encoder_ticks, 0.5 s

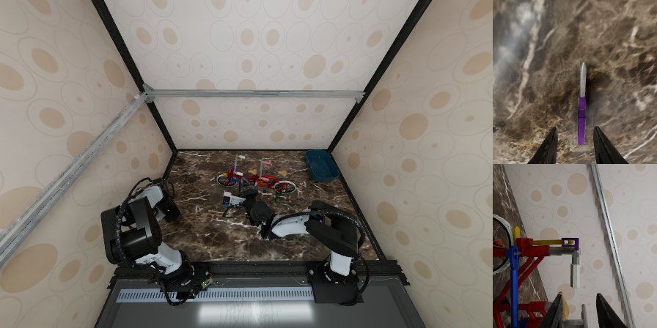R joints 63 113 51 70 44 -83, 326 72 216, 94 32 9, -2 -24 97, 34. L joints 24 94 52 -49 -2 -108, 233 415 33, -3 2 -100, 75 66 -1, 35. Camera -55 63 793, 65 -1 -76, -1 -100 1
2765,3332,2625,2844,2545,1103,34,2318,3122,2642,1494,2025,824,35

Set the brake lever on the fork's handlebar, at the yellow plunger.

2765,3332,2625,2844,2545,1103,35,2317,3143,2617,1561,2021,824,34
